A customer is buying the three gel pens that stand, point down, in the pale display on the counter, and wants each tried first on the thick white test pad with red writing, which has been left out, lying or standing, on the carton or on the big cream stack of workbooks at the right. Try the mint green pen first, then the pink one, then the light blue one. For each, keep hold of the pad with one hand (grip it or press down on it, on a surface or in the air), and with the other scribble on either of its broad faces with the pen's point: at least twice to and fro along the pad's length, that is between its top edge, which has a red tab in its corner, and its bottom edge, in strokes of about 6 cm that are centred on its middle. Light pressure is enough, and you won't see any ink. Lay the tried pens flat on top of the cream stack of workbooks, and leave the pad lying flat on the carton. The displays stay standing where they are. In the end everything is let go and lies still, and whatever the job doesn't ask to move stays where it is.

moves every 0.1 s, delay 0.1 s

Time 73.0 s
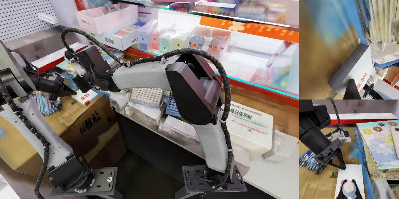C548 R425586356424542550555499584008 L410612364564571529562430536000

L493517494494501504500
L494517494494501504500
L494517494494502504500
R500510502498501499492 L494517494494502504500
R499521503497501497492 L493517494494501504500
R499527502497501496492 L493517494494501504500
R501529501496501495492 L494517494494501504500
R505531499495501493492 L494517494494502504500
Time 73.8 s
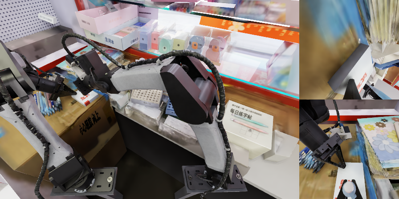C548 R424591356425545549554499584008 L410612364564571529562430536000

R509534496494501491492 L494517494494502504500
R499528503496501494492 L493517494494501504500
R489525510497501496492 L493517494494501504500
R478526518498501498492 L494517494494501504500
R474528521498501498492 L494517494494502504500
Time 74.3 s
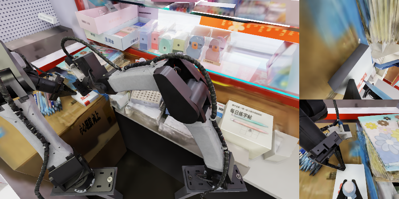C548 R421593358425544549554499584008 L410612364564571529562430536000

R477529519498501498492 L494517494494501504500
R482531515498501497492 L493517494494501504500
R504535499494501492492 L493517494494501504500
R523539487491501487492 L494517494494501504500
R539538477489501484492 L494517494494502504500
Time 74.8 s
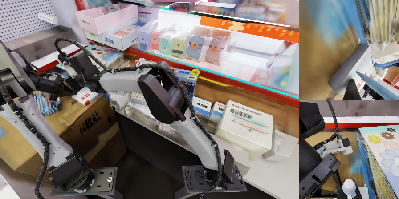C548 R411593365422537551554499584008 L410612364564571529562430536000

R550535471488501482492 L494517494494502504500
R550536470488501481492 L493517494494501504500
R546536472489501482492 L493517494494501504500
R522531488492501488492 L494517494494501504500
R502526502495501493492 L494517494494502504500
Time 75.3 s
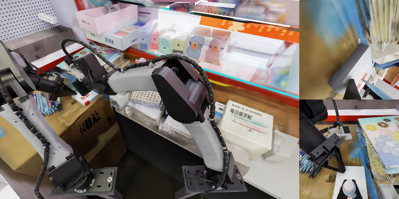C548 R422593358425543549554499584008 L410612364564571529562430536000

R486527513497501495492 L494517494494502504500
R476528520498501497492 L493517494494501504500
R477530519498501497492 L493517494494501504500
R482531516497501497492 L493517494494501504500
R504535500494501491492 L494517494494502504500
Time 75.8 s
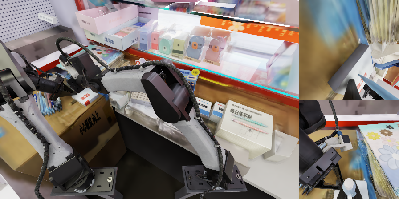C548 R412593364423539551554499584008 L410612364564571529562430536000

R523539486491501486492 L494517494494502504500
R539538476489501484492 L494517494494501504500
R551535470488501482492 L493517494494501504500
R550535470488501482492 L494517494494501504500
R546536472489501482492 L494517494494502504500
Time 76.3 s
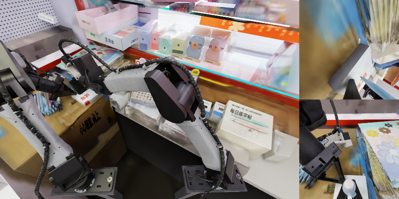C548 R417593360424541550554499584008 L410612364564571529562430536000

R522531489492501488492 L494517494494502504500
R502527502495501493492 L493517494494501504500
R486527513497501495492 L493517494494501504500
R476528520498501497492 L493517494494501504500
R477529519498501497492 L494517494494502504500
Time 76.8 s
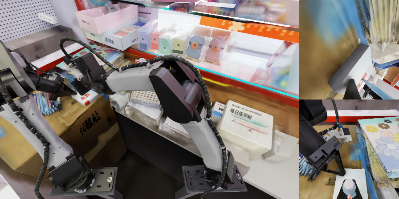C548 R418593360424542550554499584008 L410612364564571529562430536000

R482531516497501497492 L494517494494502504500
R492514508498501498492 L494517494494501504500
R500497503500501501492 L493517494494501504500
R513484494 L493517494494501504500
R521470490500501501492 L494517494494501504500
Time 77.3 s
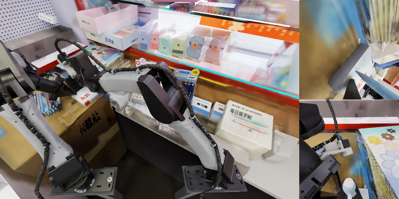C548 R410593365422537551554499584008 L410612364564571529562430536000

R541462477499501499492 L494517494494502504500
R556454468499501499492 L494517494494502504500
R568454461499501499492 L493517494494501504500
R572460459499501499492 L493517494494501504500
R564474464 L493517494494501504500
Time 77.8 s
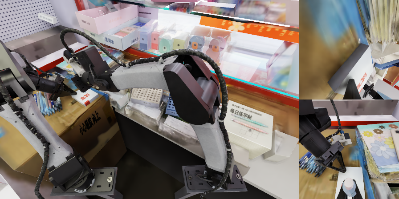C548 R427584355423540550554499584008 L410612364564571529562430536000

R555488469498501498492 L494517494494502504500
R534496482 L494517494494502504500
R519501490 L494517494494502504500
R510501496 L493517494494501504500
R509503497 L493517494494501504500
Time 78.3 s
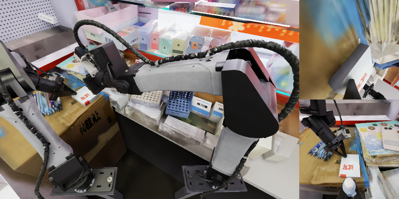C548 R441578346423540550554499584008 L410612364564571529562430536000

R510503497 L494517494494501504500
R510503497 L494517494494502504500
R508501497 L494517494494502504500
R505497498 L493517494494501504500
R503496499 L493517494494501504500
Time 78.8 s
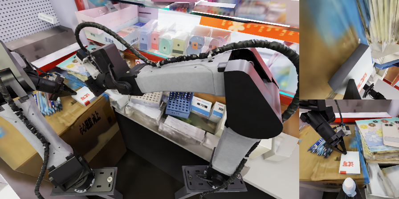C548 R442579345424543550554499584008 L410612364564571529562430536000

R502498500 L494517494494501504500
R501501500 L494517494494502504500
R500503500 L494517494494502504500
R500502500 L493517494494501504500
L493517494494501504500
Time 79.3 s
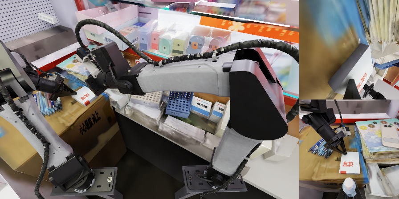C548 R443578345424542550554499584008 L410612364564571529562430536000

L493517494494501504500
L494517494494502504500
R508496499503500498492 L495510496496501503500
R517492499505499495492 L497502498499501503500
R538480496512496490492 L496483498504499504500
R554467496518494486492 L496464499509498506500
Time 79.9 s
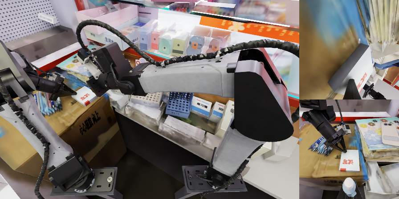C548 R446578343425544550554497584008 L410612364564571529562430536000

R569460495523493482492 L488449492512495510500
R572460492526491480492 L480437486515492512500
R574472491526491476492 L469440477513488512500
R575484492526493473492 L463450472511485510500
R577495495524496470492 L463462470507485507500
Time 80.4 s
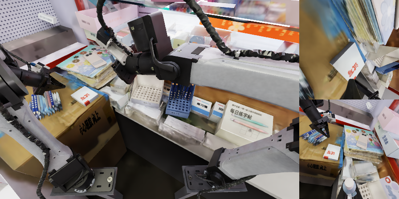C548 R473559342429539559547464580008 L402596360551574545568434532000

R578499497523498469492 L465468469506485506500
R580505499520502468492 L476473476505489505540
R581509500518505467492 L486476483504493504540
R582516498513508467492 L496481491503497503540
R583521498509511467492 L502485496502499502517
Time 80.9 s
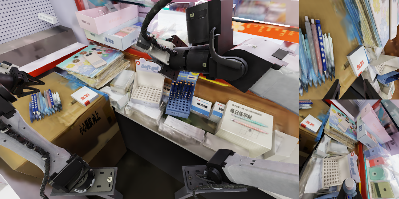C548 R506554341444539573534430563008 L388588350537574556565436541042

R582526494503514468492 L503485497502500502509
R581530491499516469492 L504486498502500502500
R579536487494518471492 L503486498502500502500
R579540484490521474492 L503486498503500502500
R577543480486522477492 L503487498502500502500
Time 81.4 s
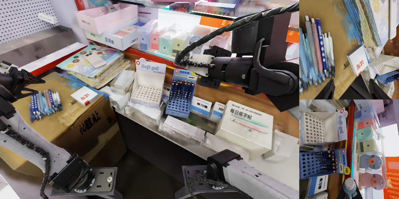C548 R540560338478547586523417551008 L389588350537574556565436541055

R575546478483524479492 L502489499
R573550475479525481492 L500494500
R570551473477525483492 L499498501
R568551471475524485492
R567551469474524486492
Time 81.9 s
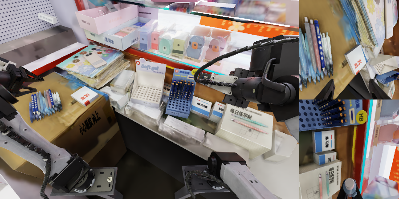C548 R569576330521563575526423558008 L389585349536574557566437540055

R563553467471522489492
R561555467469520491492
R553557467467516495492
R546557469467513498492
R533551479470508503492
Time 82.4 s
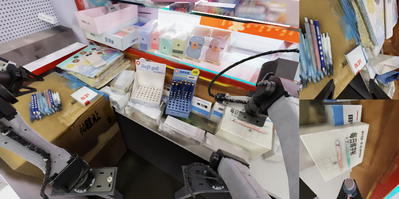C548 R593597317546581536542444572008 L389584349536574557566437540055

R523546487472505506492
R514536493478501507492
R509528495483500506492
R506514497490500504492
R505508498492499502492
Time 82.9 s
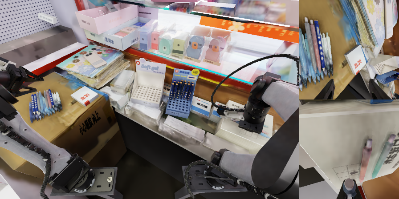C548 R600614313539592505552473581008 L389584349536574557566437540055

R504503498494499501492
R503499498496499501492
R503498498496499500514
R503498498496499500514
R502498497496499501512
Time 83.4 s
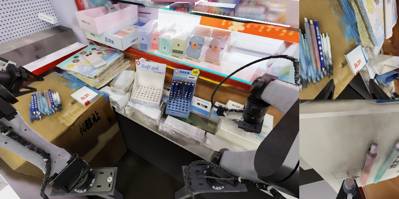C548 R600616313538593503552476582015 L389584349536573558566437540055

R501499497497499501500
R500500497
R499501496
R498501497
R499501498
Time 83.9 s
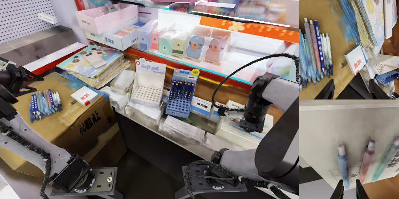C548 R601615313538593502551478583021 L389584349536573558566437540055

hold
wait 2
R498493500504499497500
R495485501508498495500
R489466500519496488500
R484453497527494483500
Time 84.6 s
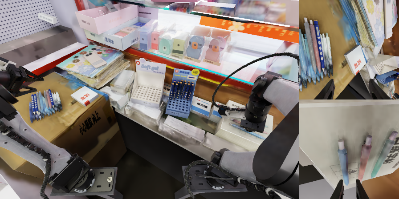C548 R601612313541591506550472582021 L389584349536573558566437540055

R481446493532494481500
R483445491533495480500
R488461494525496486534
R492477498516497491534
R496494502507498496518
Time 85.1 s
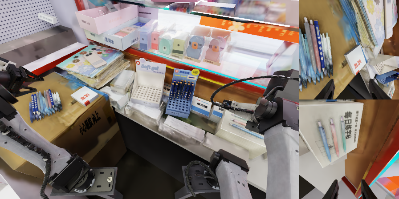C548 R595590309562566544532429562046 L389585349536573557566436540055

R497500504503498499500
R499502504
R500502503
R500501504
R499501504503499499500
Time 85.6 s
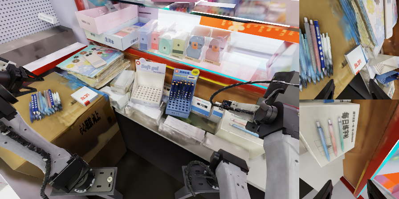C548 R595589309562564546530427561055 L389585349536573557566436540055

R500500504503499499500
R500499504503500499500
R501496504503500499500
R501497503
R501498501
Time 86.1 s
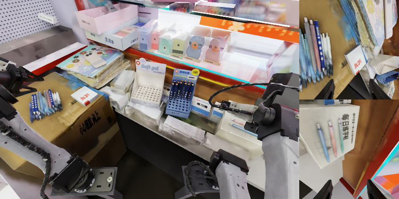C548 R594589310562563547529426561055 L389585349536573557566436540055

hold
hold
hold
hold
hold
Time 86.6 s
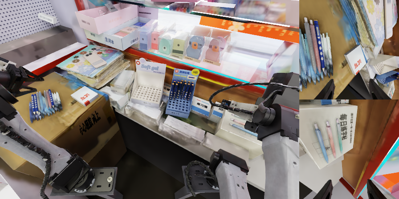C548 R595589310562562548529425560055 L389585349536573557566436540055

hold
hold
hold
hold
hold
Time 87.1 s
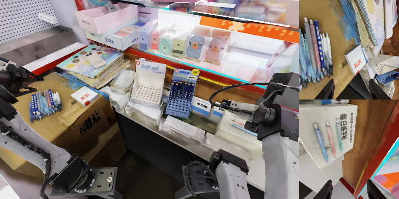C548 R595589310562562547529425560055 L389585349536573557566436540055

hold
hold
hold
hold
